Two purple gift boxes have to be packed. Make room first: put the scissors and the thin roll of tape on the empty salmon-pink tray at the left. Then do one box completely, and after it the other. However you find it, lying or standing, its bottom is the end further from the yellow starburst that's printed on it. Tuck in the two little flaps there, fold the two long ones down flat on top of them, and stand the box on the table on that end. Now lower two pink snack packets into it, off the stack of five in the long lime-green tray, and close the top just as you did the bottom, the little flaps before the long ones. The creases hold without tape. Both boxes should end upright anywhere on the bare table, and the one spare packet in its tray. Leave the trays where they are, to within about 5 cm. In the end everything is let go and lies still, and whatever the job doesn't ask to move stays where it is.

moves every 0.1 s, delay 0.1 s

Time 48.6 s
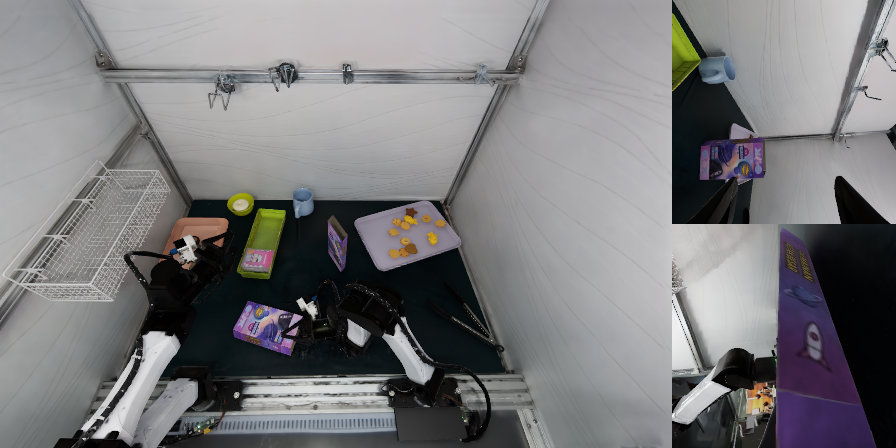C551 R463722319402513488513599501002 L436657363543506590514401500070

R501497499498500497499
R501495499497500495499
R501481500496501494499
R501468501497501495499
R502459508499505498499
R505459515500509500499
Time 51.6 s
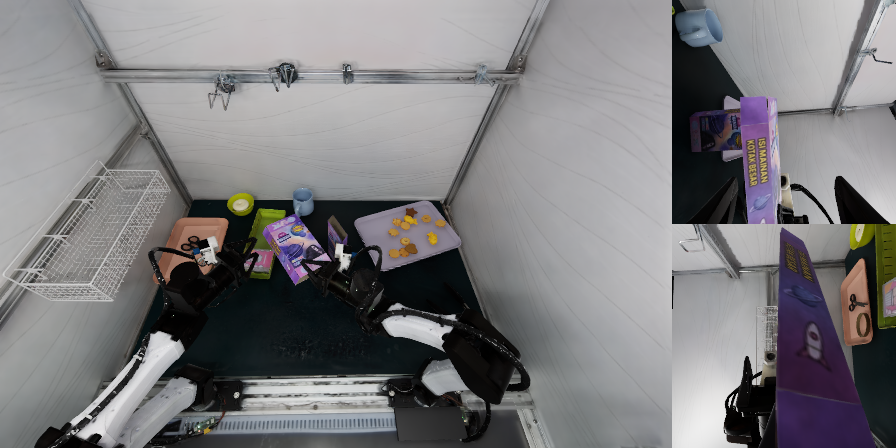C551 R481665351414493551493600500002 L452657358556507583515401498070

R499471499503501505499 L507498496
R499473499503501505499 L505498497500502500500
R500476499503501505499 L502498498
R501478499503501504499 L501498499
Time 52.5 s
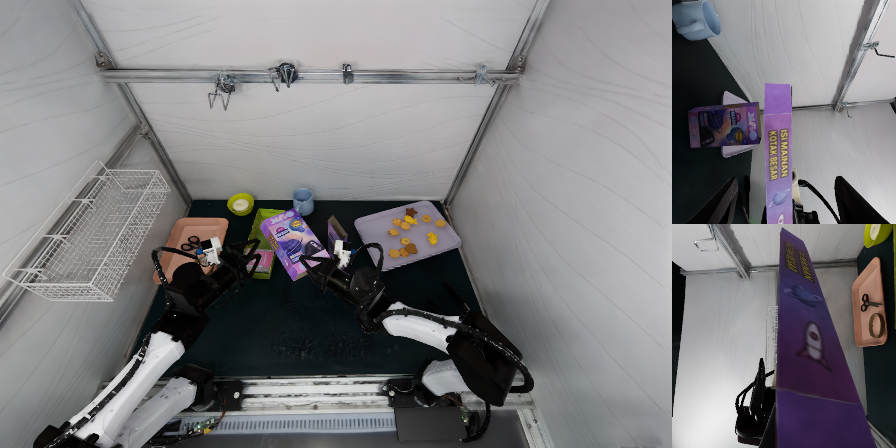C551 R480659351415488551488599503002 L454657357557507582515401498070

R500496500 L500497499
R499503500 L501497499
R499505500 L501497499
R499504500 L500498500
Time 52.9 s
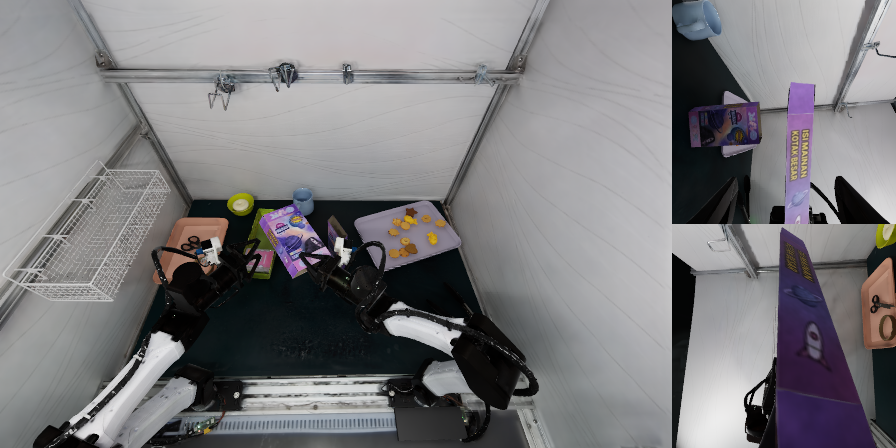C551 R481656350415486552486599505002 L454657357558507581515401498070

R500502500 L500498500
R500502500
hold
hold
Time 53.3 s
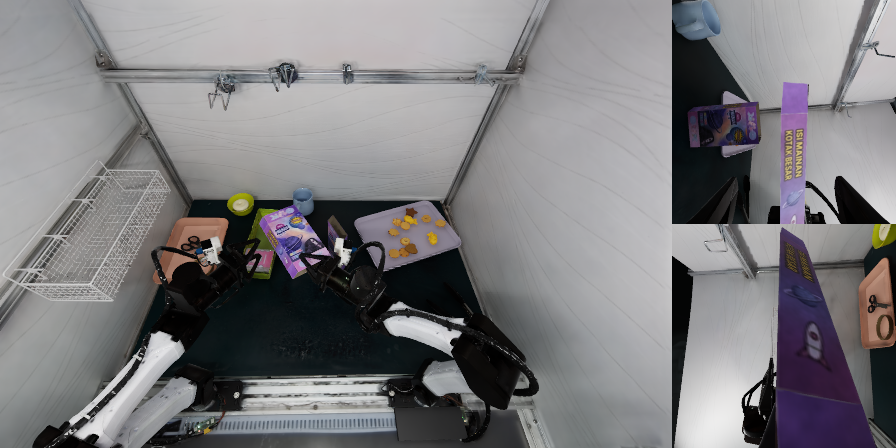C551 R481656350415487552487599504002 L454657357558507581515401498070

hold
L503496505502499499500
L505493510503498499500
L511492519503498499500
L513492524503497499500
L509493520503497499500
L508493517503497499500
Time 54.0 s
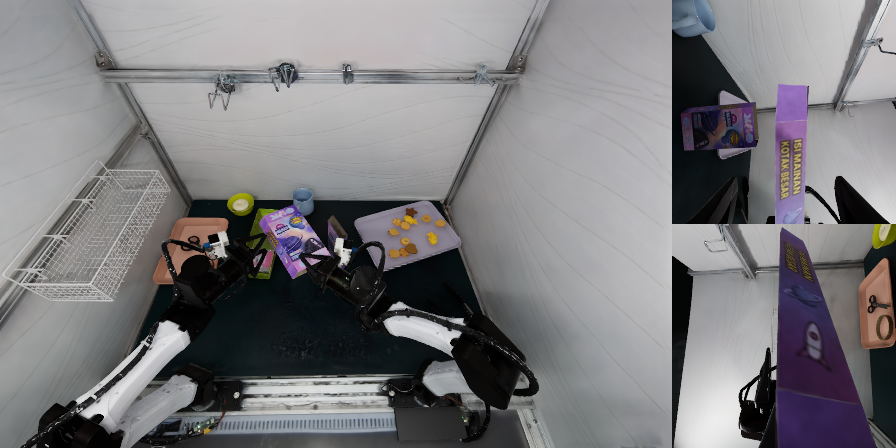C551 R481656350415487552487599504002 L458657361559507581515401498070

L506493515503497499500
L508494515503498500500
L507497513
L504498510
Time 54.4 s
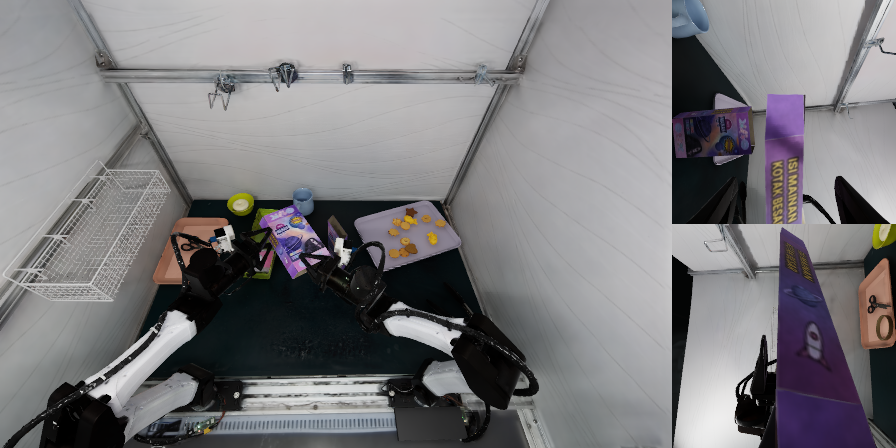C551 R481656350415487552487599504002 L461656365558507581515401497070

L504498509501498500495
L504499509501498500495
L505501509500499500494
L505503509
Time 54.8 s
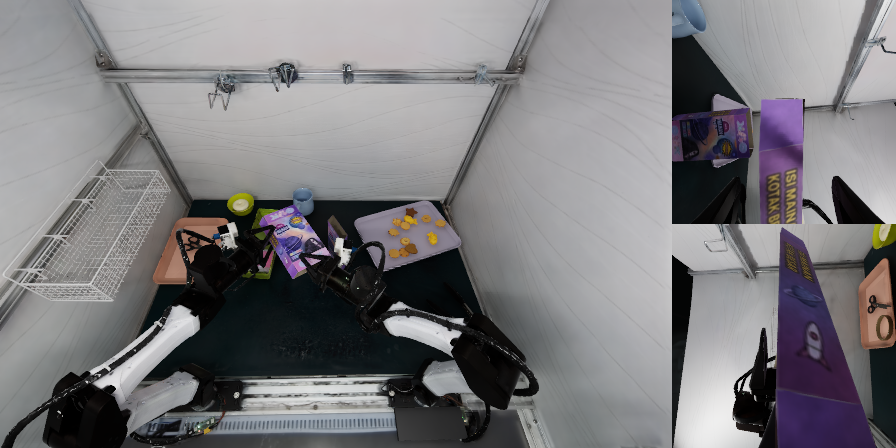C551 R481656350415487552487599504002 L463656367558507581516401497065

L503502508
L502500506501499500490
L501499504501498500495
L500499503501498500490
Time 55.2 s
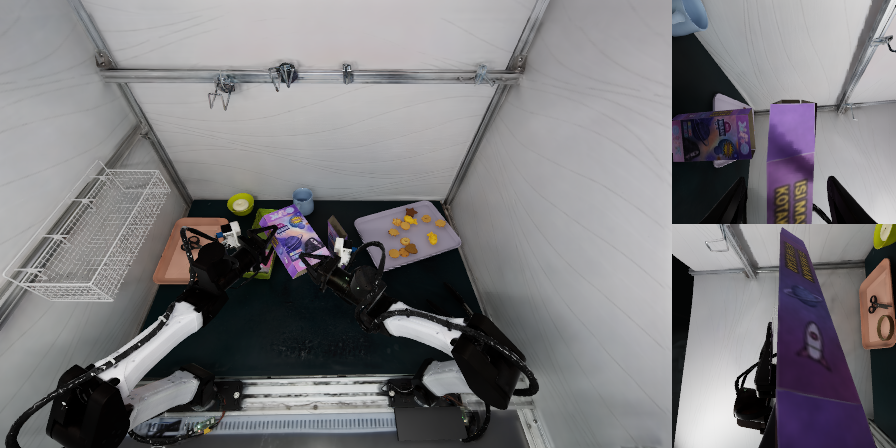C551 R481656350415486552487599505002 L464657368559508581516401498057

L500499503501498500490
L500500503501498500490
L500500503501499500490
L500500502501499500490
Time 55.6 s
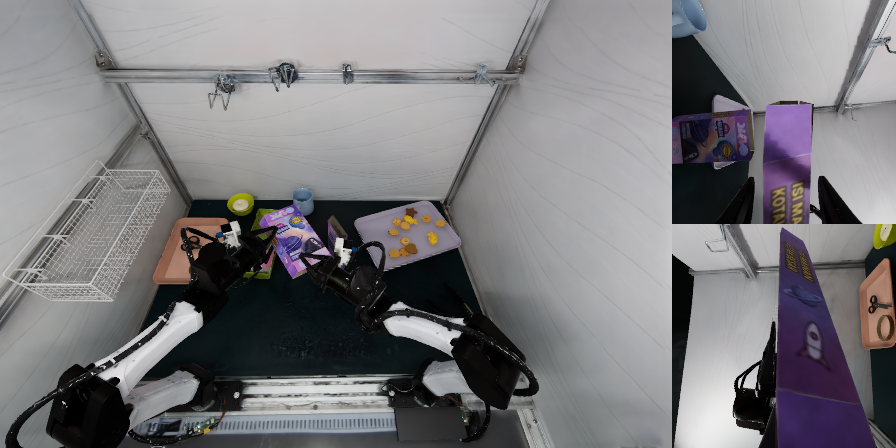C551 R481656350415486552487599505002 L464656369558507581516401497044

L499500502500499500490
L499500501500500500490
L500501500500500500490
L500500500500500500490
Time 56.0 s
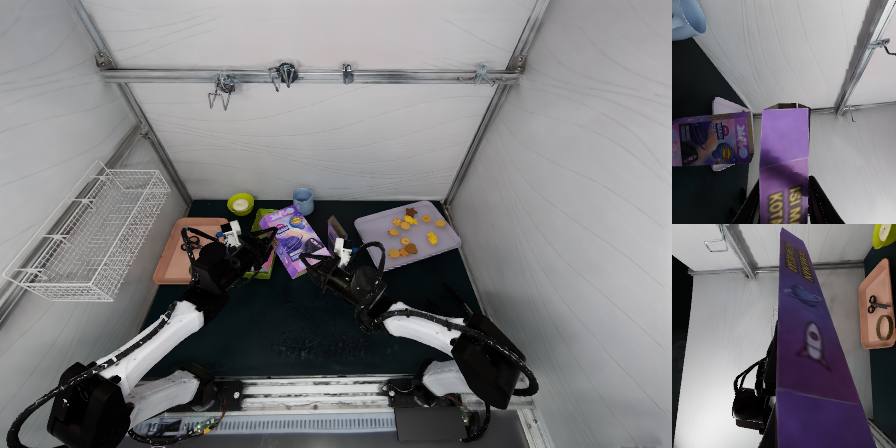C551 R481656350415487552487599504002 L464656369557507582516401497029

L500500500500500500490
L500501500500500500495
L500501500500500500495
L500501500500500500495
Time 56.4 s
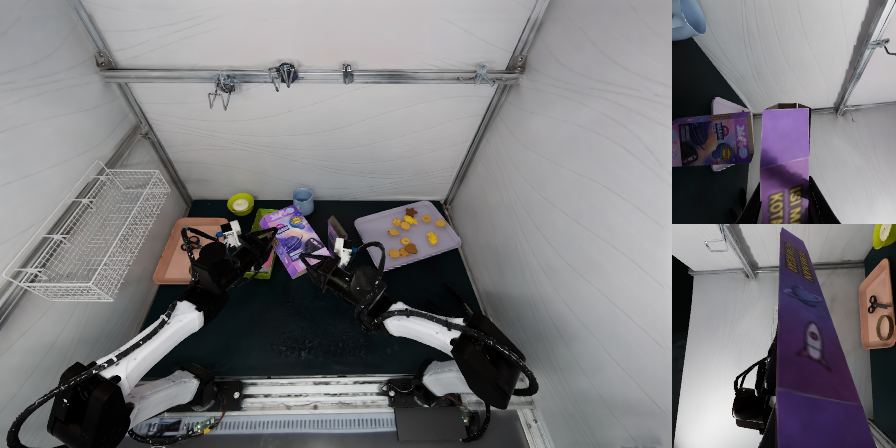C551 R481656350415487552487599505002 L464656369557507582516401497027

L500501500500500500505
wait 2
R500500500499500500515
R500500500500500500515
R500500500500500500512
hold
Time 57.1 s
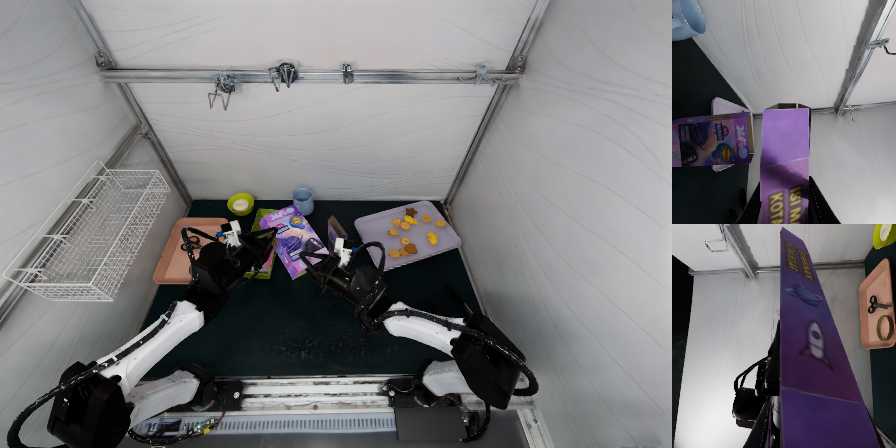C551 R481656350415486552487599505015 L464656369557507582516401497027

hold
hold
R505503496499500499500
R511505491
R521507481499497499500
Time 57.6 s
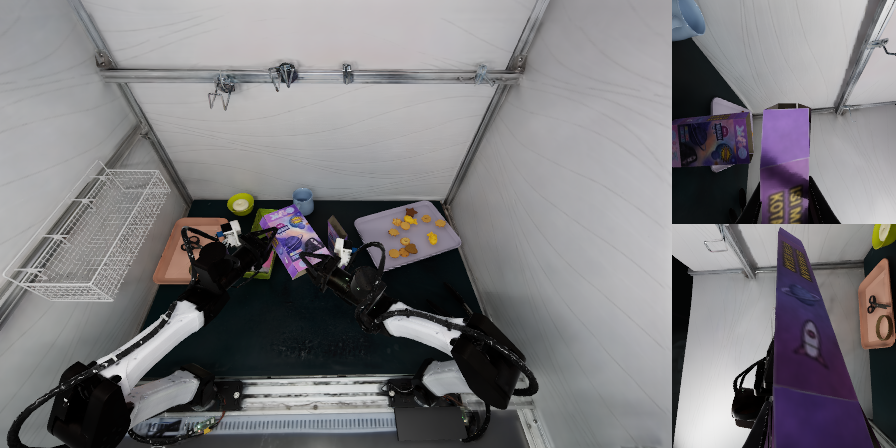C551 R481657350415487552488599504016 L464656369557507582516401496027

R529503473500495500500
R525501475500495500500
R524497474503489500508
R523496471505483500508
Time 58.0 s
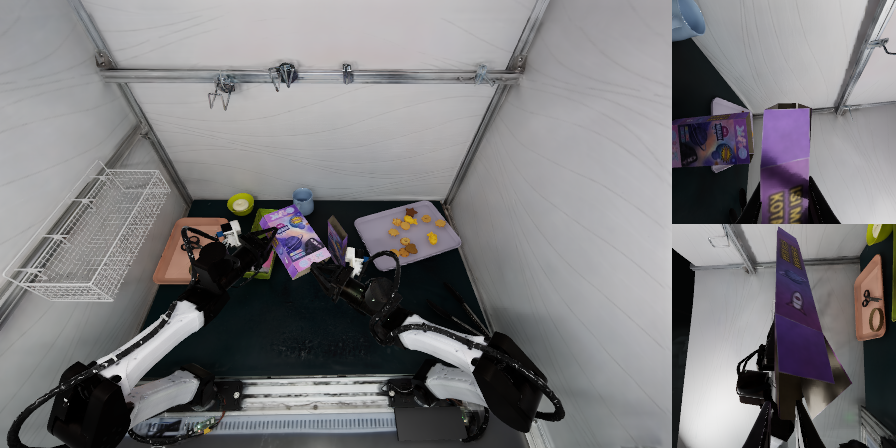C551 R489658343414486549487599505017 L464656369557507582516401496027

R517499476504485499500
R511495477507481499511
R506492481509478499511
R510491484511476499518 L504501494499507500500
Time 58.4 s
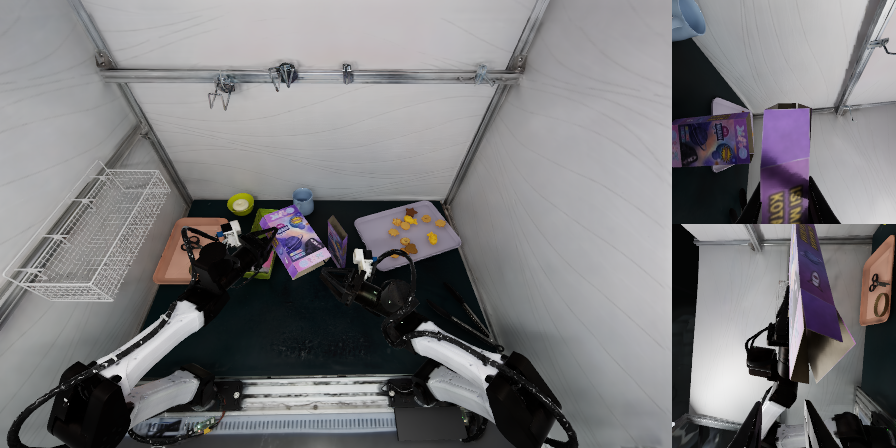C551 R495657338408484536486599510031 L464656369557507582516401497027

R511488483513475500512 L509502490498513501500
R510485481514474500518 L509501485498521502500
R511482481516474500512 L507500482498526503500
R511480485515477500516 L503497482498529503500
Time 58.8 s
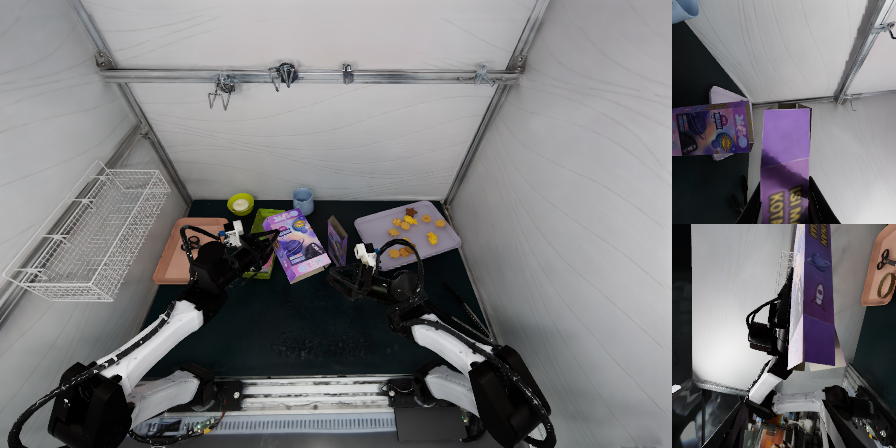C551 R499658337403484520487598514050 L466657368564507577516401496027

R511480489514480501510 L504493481499531503500
R507485495507485501510 L505490482500530503500
R505490501501490501505 L505492482499529504500
R503490501499494500500 L513490480499528505500
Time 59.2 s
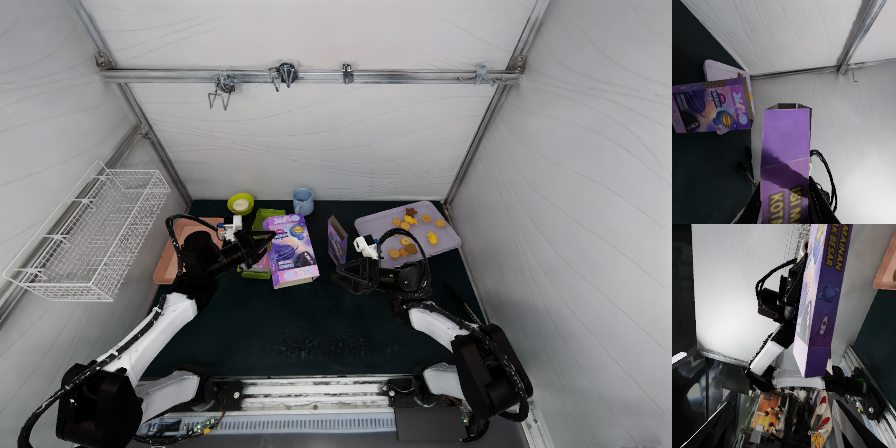C551 R503656337401483500483596521069 L464656365581510558517402494027

R502490500500497501500 L519488479499527505500
R501490499 L524486478499523504500
R500491500 L523489480499518503500
R500493502 L521491481499515503500
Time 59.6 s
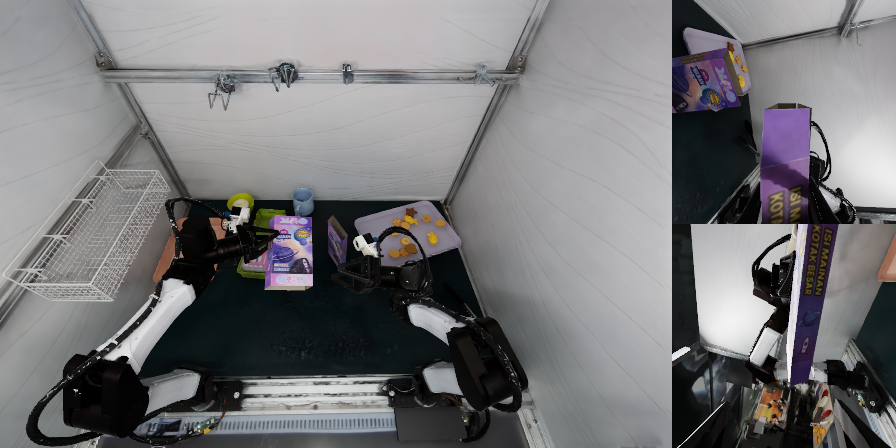C551 R503655336402483496482596520070 L468651362591513541519402489027

R500493502 L518493485499512502500
R500494502 L513494489499509502500
R500496502 L510494492500507501500
R500498501 L509492493501507501500
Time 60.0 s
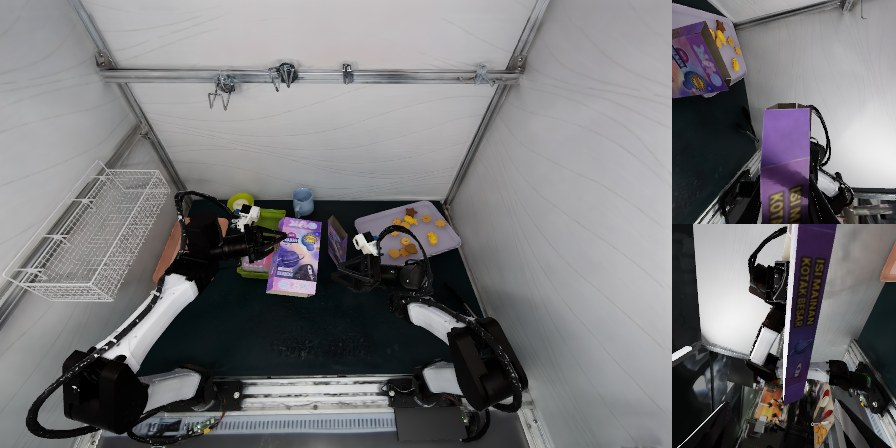C551 R503654336402482496482596520070 L473649358594514532519403487027

L509491494502506501500
L509490494502506501500
L509490494502506500500
L507492495501505500500
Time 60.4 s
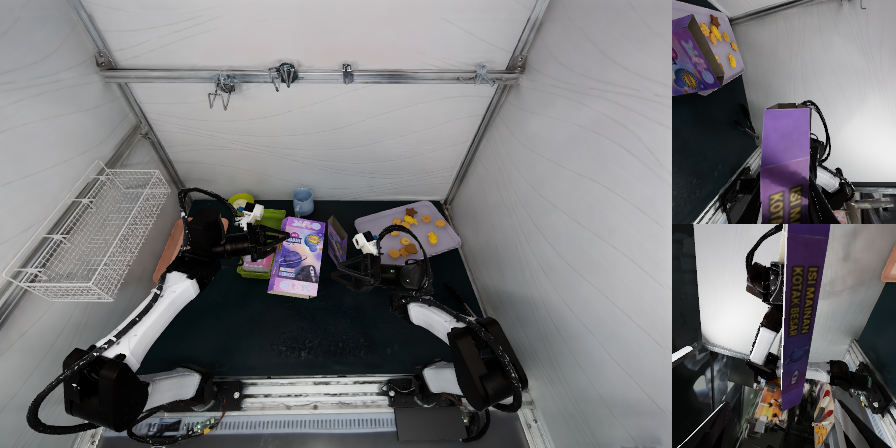C551 R503653336402482496482596520070 L475647358595514529520403484027

L505494496501505500500
L503495496500504500500
L503495496500504500500
L503495496500504500500
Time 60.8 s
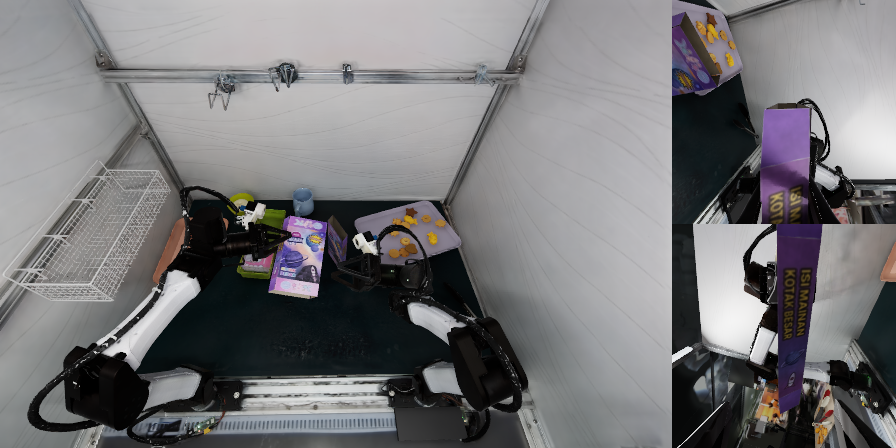C551 R503654337402482496482596519070 L476647357595514528520403483027

L503495496500504500500
L502496496
L501499497
L501501498
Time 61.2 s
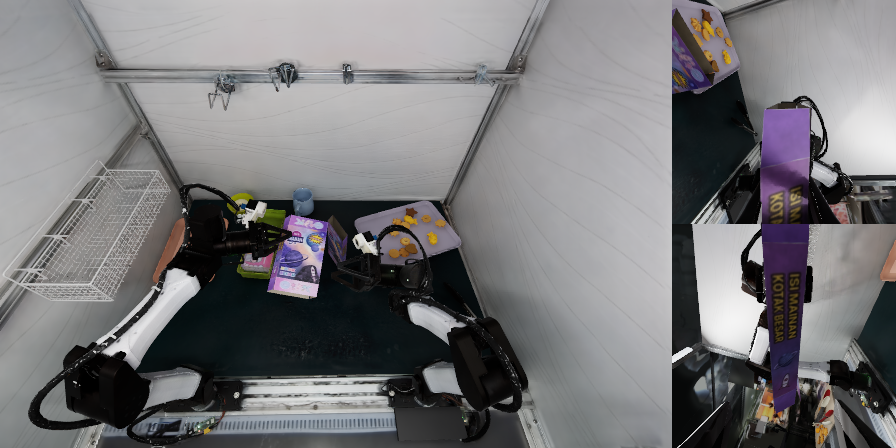C551 R503654337402482496482597519070 L477645357596514526519404482027

hold
hold
hold
hold
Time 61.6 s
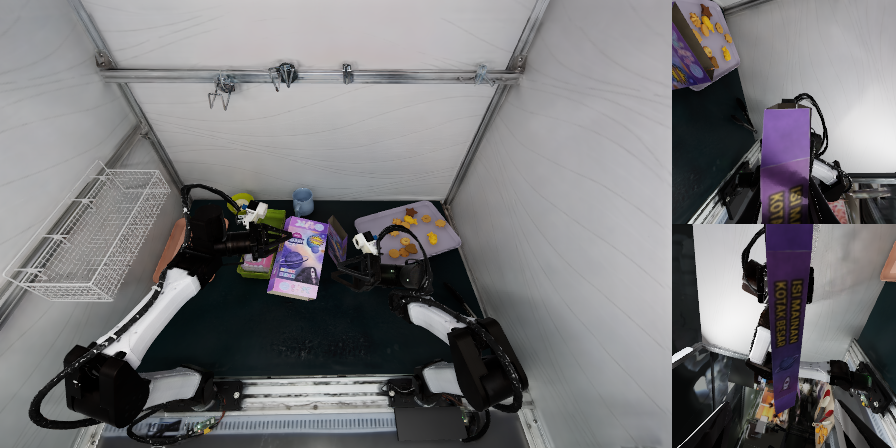C551 R503654336402482496482596519070 L477646356596514525519403482027

R491502506496502499500
R482503511492504499500
R475502511493504499500
R472502508495503499500
R475503507498503499500
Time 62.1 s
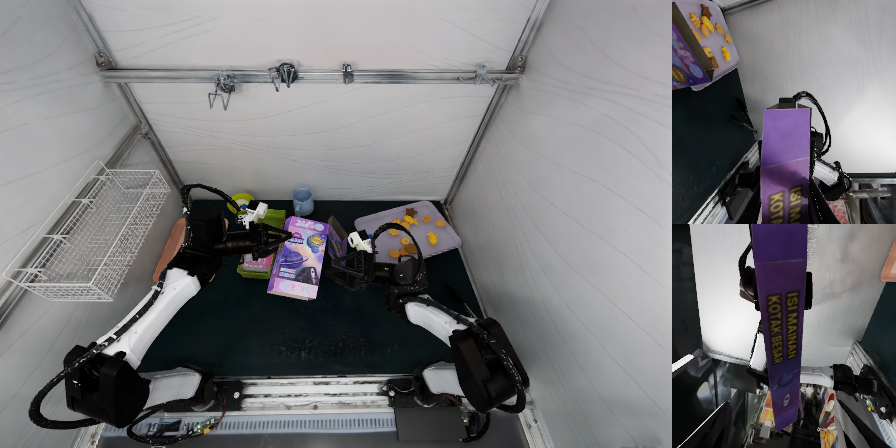C551 R498653338402482498482597515070 L477646356596514525519403482027

R479504507499503499500
R483505505499502499495
R486505503500501499495
R487504500501500499494
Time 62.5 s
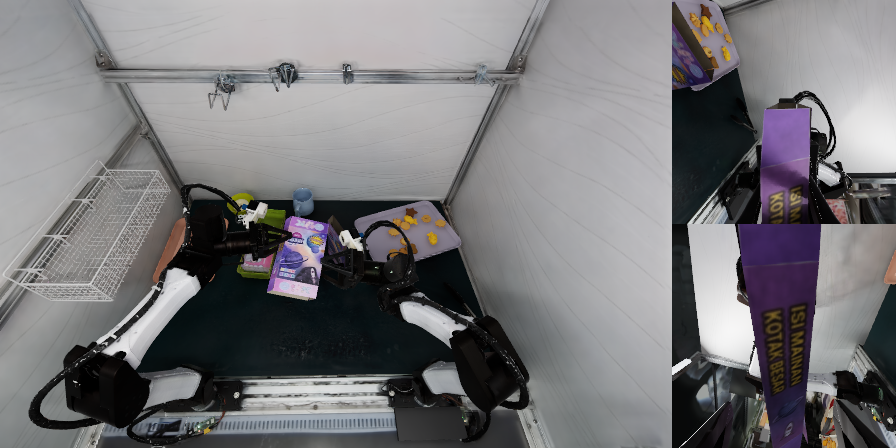C551 R493651338402482499482597516068 L477646356596514525519403482027

R488503499
R488503499501498499500
R488503499501498500500
R490504499
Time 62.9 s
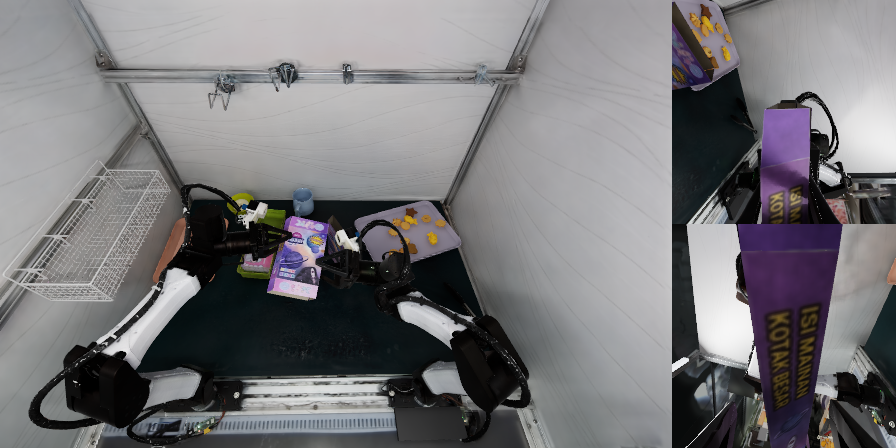C551 R490650338402482498482597517063 L477646356596514525519403482027

R493505499501499500495
R495504499501499500495
R496504500501500500490
R496504500501500500490
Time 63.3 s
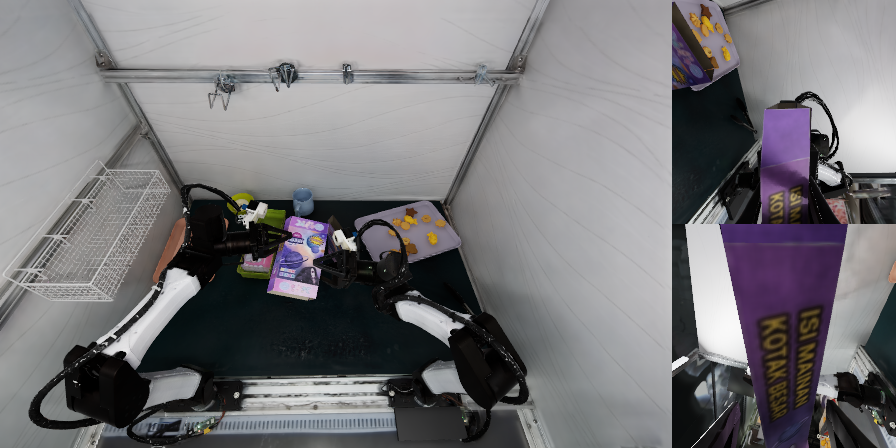C551 R489651338402482497482597517057 L477646356596514525519403482027

R496504500501499500490
R497503500500499500490
R498502500500500500490
R500499498501500500490
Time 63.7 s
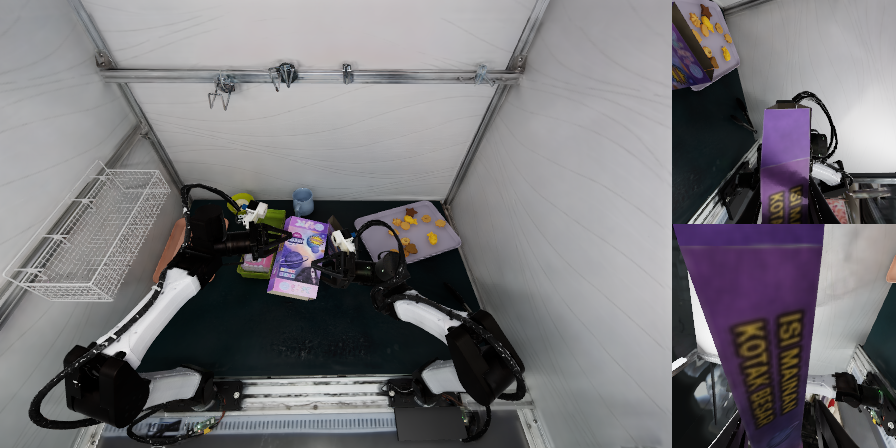C551 R488652338401483497483597517042 L477646356596514525519403482027

R500498498501500500490
R501498499501500500490
R501498499501500500490
R501499499500500500490
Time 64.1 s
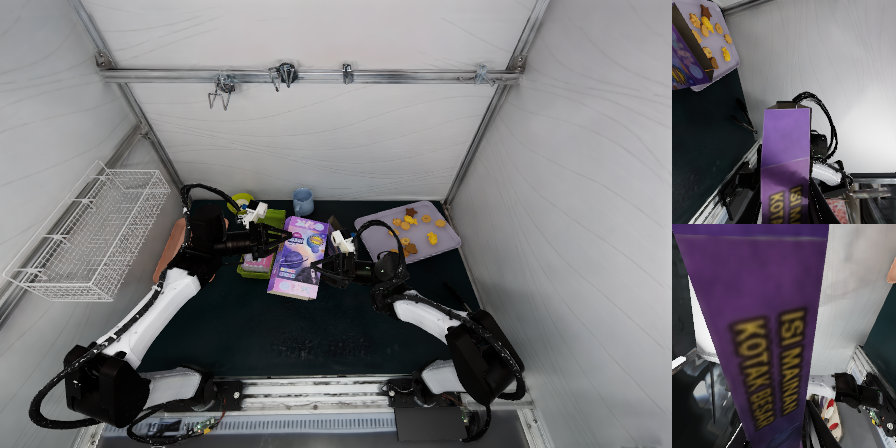C551 R488652338402483497483597518028 L477646356596514525519403482027

R501500499500500500490
R501500499500500500495
R501500499500500500495
R501500499500500500495
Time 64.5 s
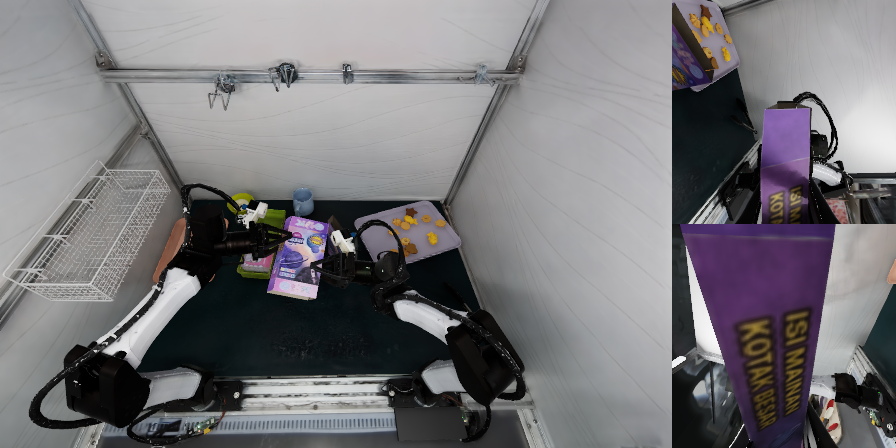C551 R488652338402483497482597518027 L477646356596514525519403482027

R501500499500499500505
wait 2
L499500500500499500529
L499500500500499500529
L499500500500499500518
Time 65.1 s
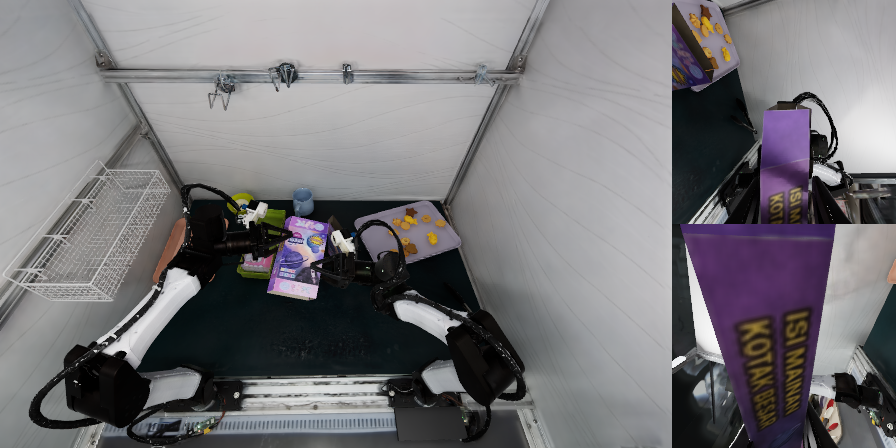C551 R488652338402483497483597518027 L477646356596514525519403482046

hold
hold
hold
L493501493498502500500
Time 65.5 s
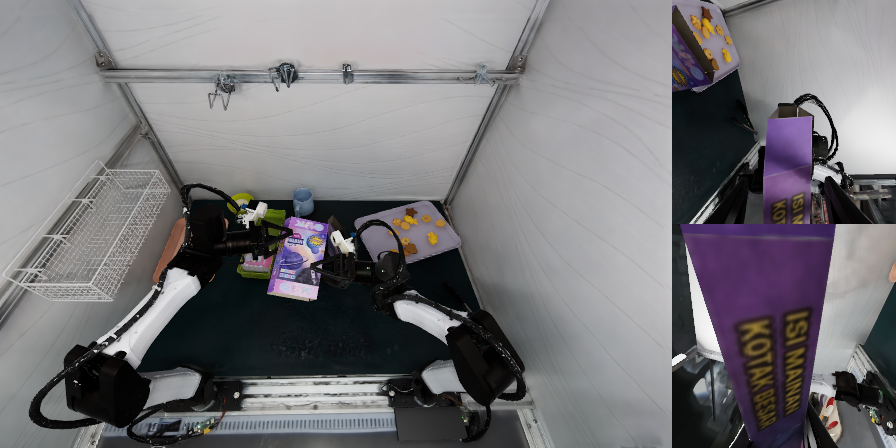C551 R488651337402483496482597518027 L477646357596514525519403482055

L486502487495504500500
L474499484497504500500
L463496485499503500500
R500499509499505501500 L463495490505497500509
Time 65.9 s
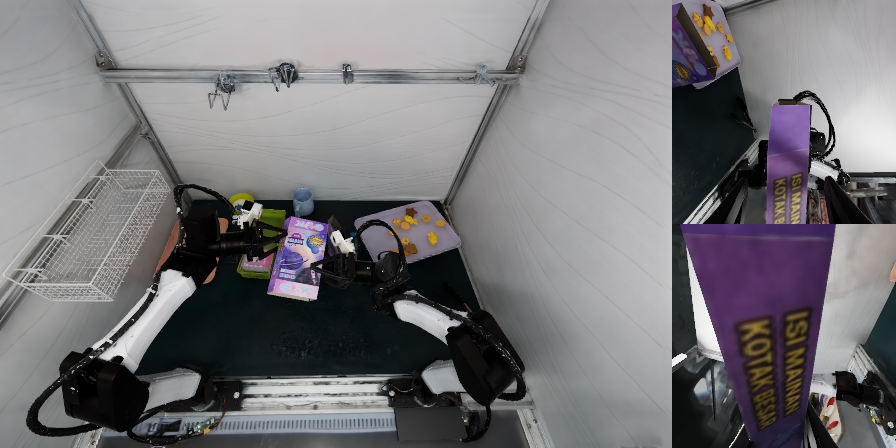C551 R488651337402482496482597518027 L472645355596514525519403484055

R500498517500510503500 L468495494511492500510
R501497531501517505500 L481499497513488500512
R501497542502523506500 L489504502513485499507
R502499551502527507500 L494508507512481498510
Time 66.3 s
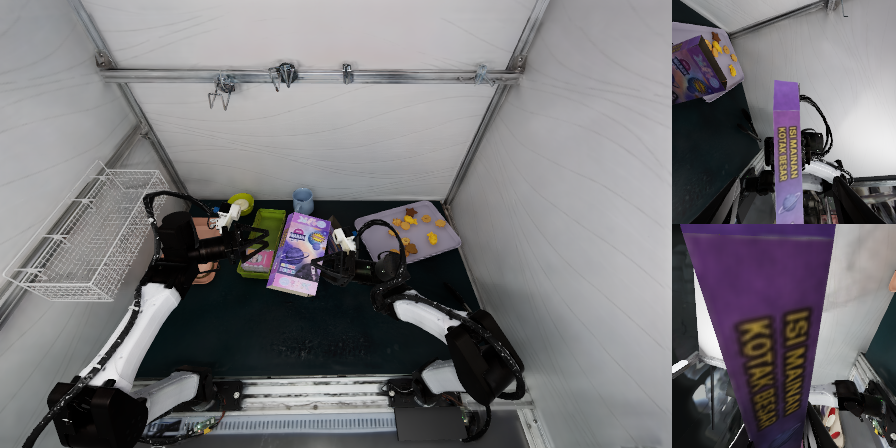C551 R488651341402480503481596519027 L463643353593511536520405476069

R503497555503530507500 L496510510511479497507
R502494553504532508500 L499511506509479497511
R502491549506532508500 L499509505509480497508
R500490542506532508500 L500509504507484497508
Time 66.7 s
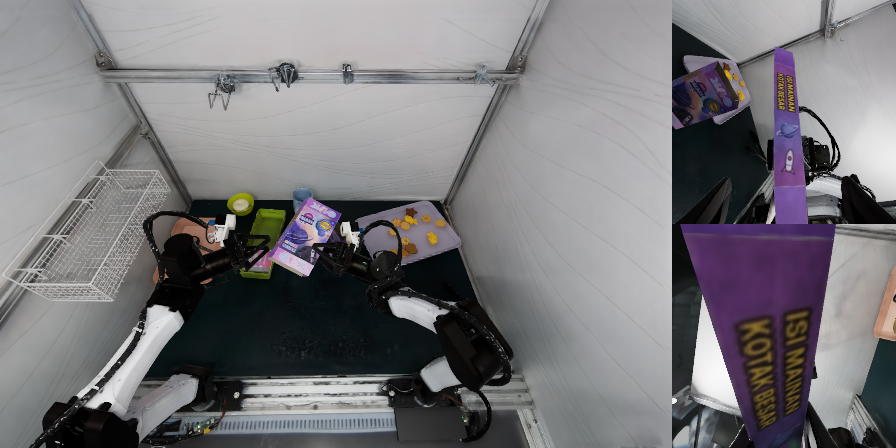C551 R488652355407475528482596523027 L463648353586506551524407471082

R499491537506532508500 L500509503505488498500
R498491532506531507500 L502508505502492499500
R499492530506530507500 L504506505501496500500
R502492524505524505500 L503504505
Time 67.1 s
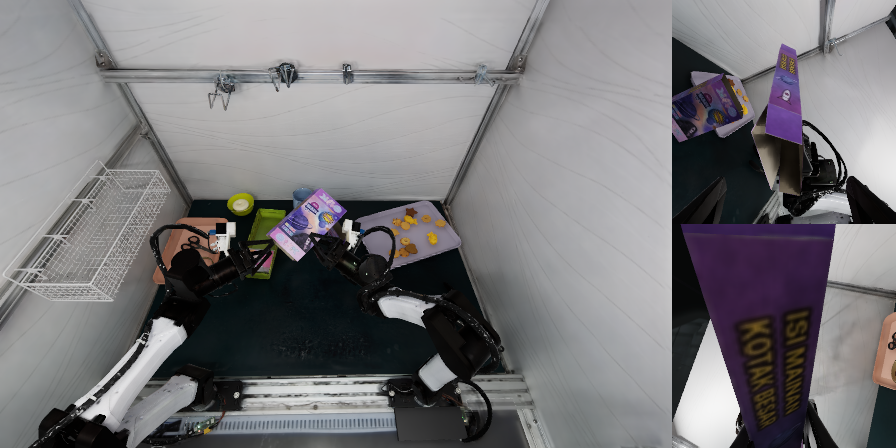C551 R486652363419469550483594531027 L464650353580502560525408469087

R501494520505520504500 L503506505
R500495516505517503500 L504508505498500500500
R496496513505515502500 L506509504
R497498509503511501500 L505508504
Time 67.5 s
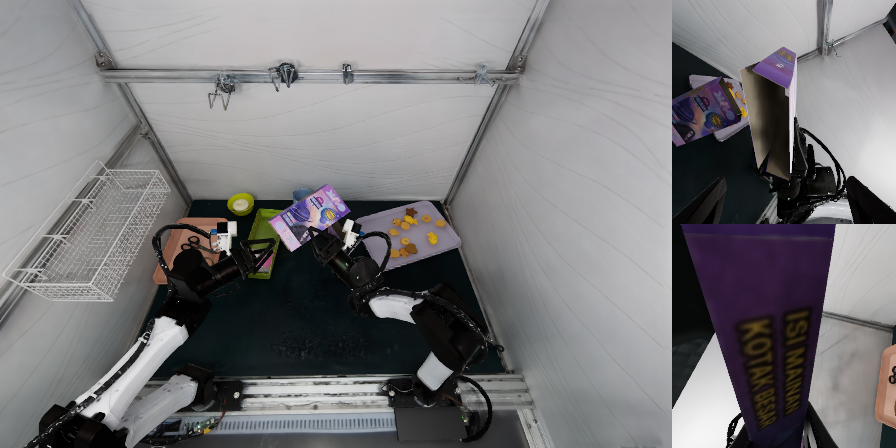C551 R485651368430464562485592536027 L465650353580501560525409468087

R497498507503508500500 L503507503
R495498505503505499500 L501506503
R491500504503503498500 L500506502
R490502502502502498500 L501506502
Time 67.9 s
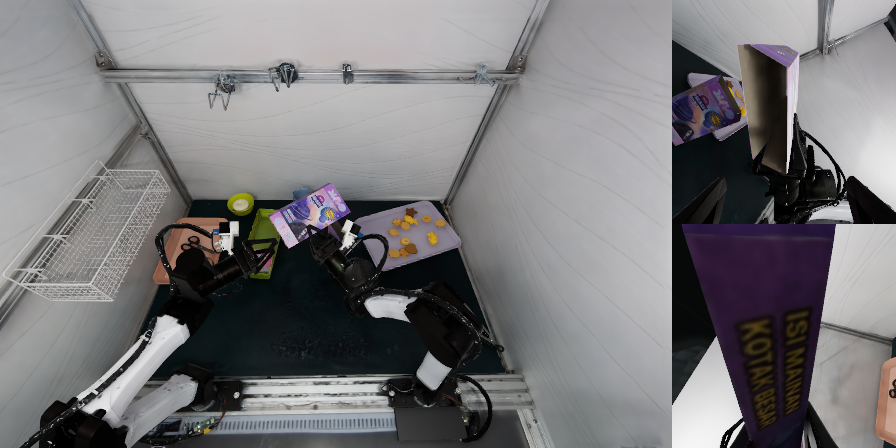C551 R485651370435463566486591538027 L466650353580501560525408469087

R492503502502502498500 L501506502
R495502502 L501506502
R496500502 L500506501
R497499502 L500504500
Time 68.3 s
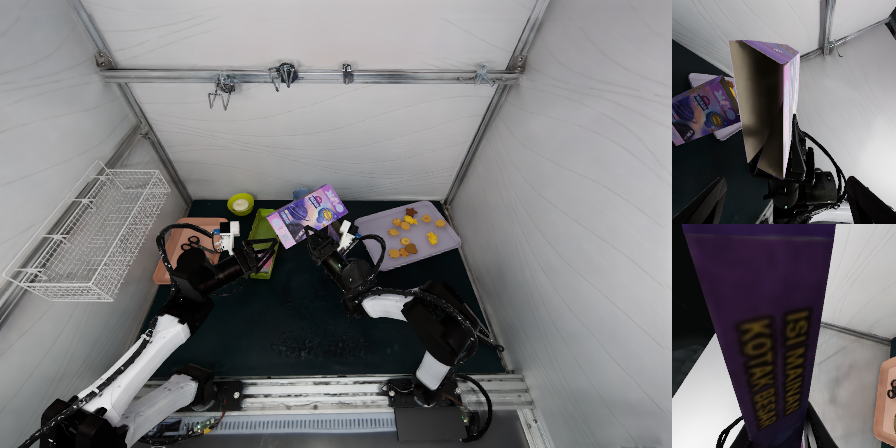C551 R483652370435463566488591539027 L466651354580502560525408469087

R496500502 L500502500
R496499502
R497500502
R498501501
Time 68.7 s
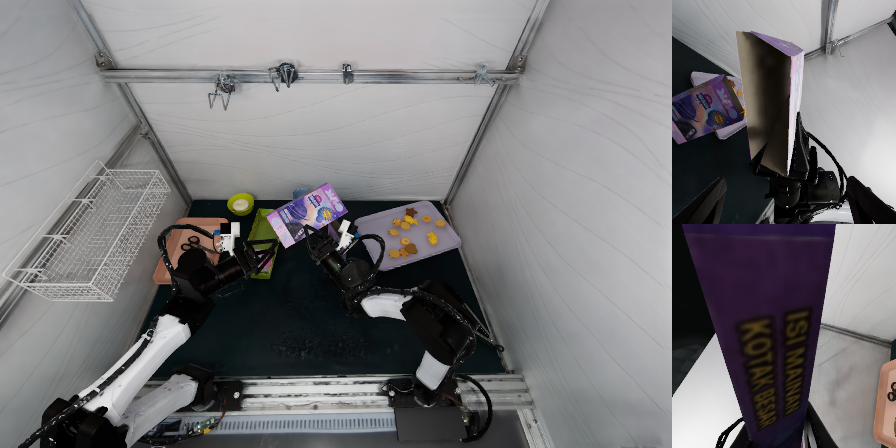C551 R483651370435462566488591540027 L466652354580502560525408470087

hold
hold
hold
hold
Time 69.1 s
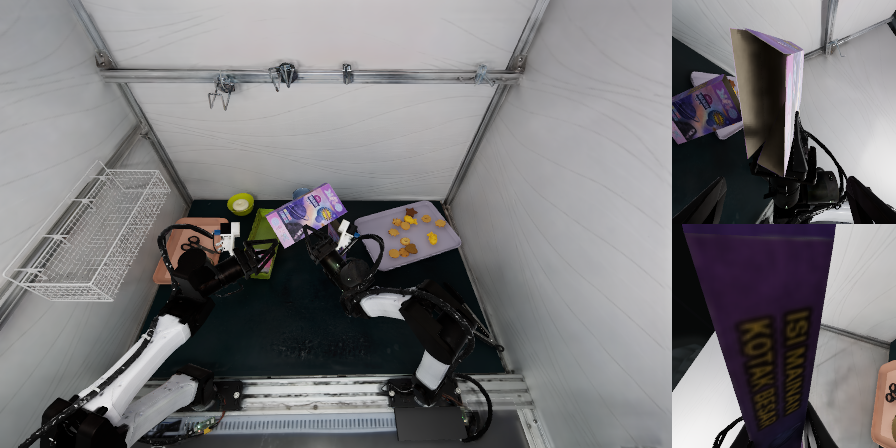C551 R482652370435463566489591541027 L466652354580503560525408470087

hold
L513495494502497500500
L526491488504495499500
L522490490504495499500
L518491499502497499500
L517493510501499500500
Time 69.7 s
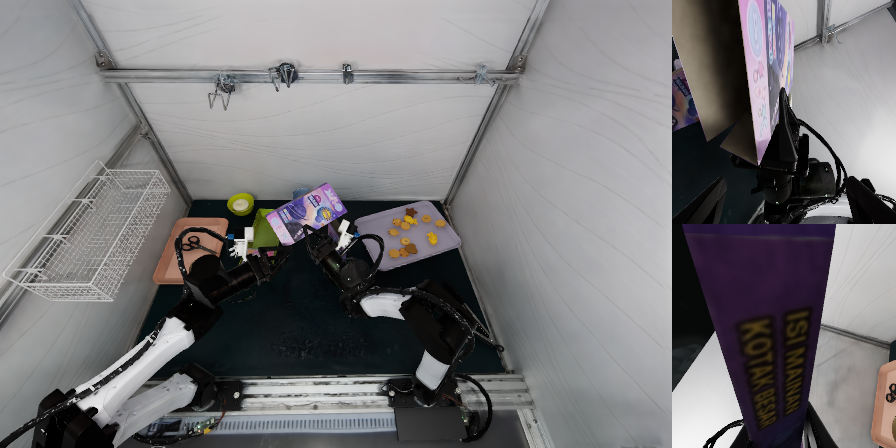C551 R482652370435463566489591541027 L476651349581502558525408468087

L511485515500502501500
L501472517500503500500
L491464516503501499500
L489468514504499498500
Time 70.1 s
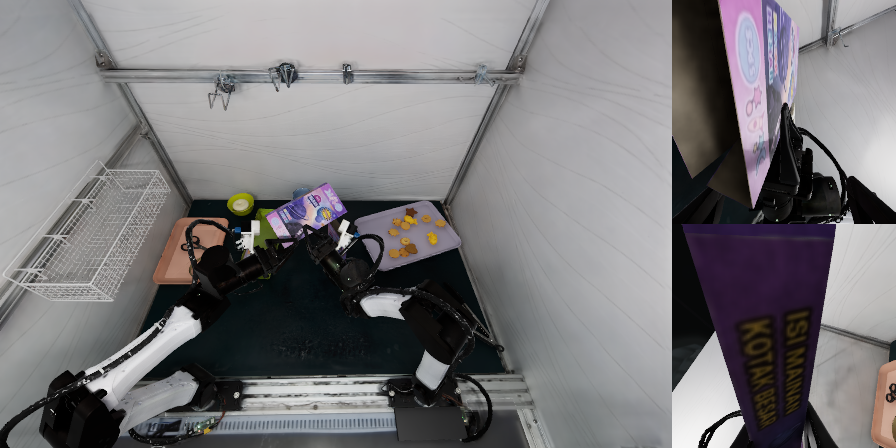C551 R482651370436462567489591541027 L478649355581503559526408470087

L498483512
L503490512500500500500
L510491512
L514489510
